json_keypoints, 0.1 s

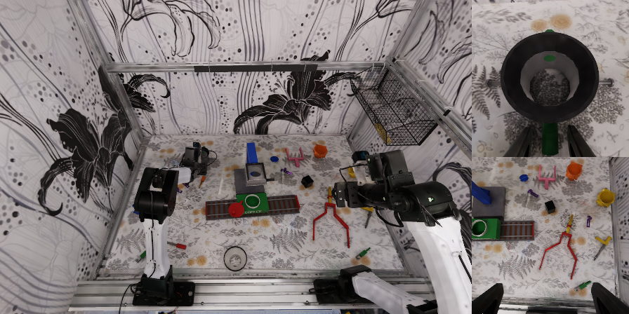R 209 -278 318, 55 2 -83, 5 -100 0, 91. L 541 236 31, 70 -6 -71, -9 -100 0, 37. Camera -129 58 897, 64 0 -77, -1 -100 -1
{"right": {"points": [142.7, -280.7, 418.2, 206.7, -222.5, 318.2, 211.9, -333.1, 318.5]}, "left": {"points": [456.5, 243.2, 116.6, 538.2, 207.5, 31.5, 543.1, 263.8, 31.3]}}

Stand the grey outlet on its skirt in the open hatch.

{"right": {"points": [142.4, -280.6, 418.3, 206.5, -222.6, 318.3, 211.6, -333.2, 318.7]}, "left": {"points": [457.0, 243.6, 116.6, 539.2, 209.4, 32.0, 543.9, 262.1, 31.8]}}
